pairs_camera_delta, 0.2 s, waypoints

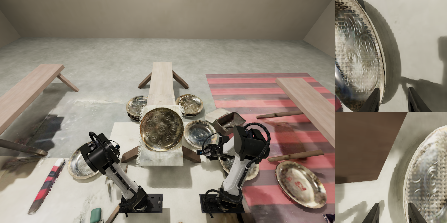R 264 282 937, -36 21 91, -3 -98 21, 36. L -393 345 878, -46 34 82, 85 45 29, 36. Camera 949, 1 -66 -75

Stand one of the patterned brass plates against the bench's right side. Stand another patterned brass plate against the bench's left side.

R: position x=+3 y=-14 z=+30 rotation rx=+3.4 ry=+0.7 rz=-0.3 grip=-1 | L: position x=-24 y=-4 z=+20 rotation rx=+2.9 ry=+0.0 rz=+1.2 grip=-1
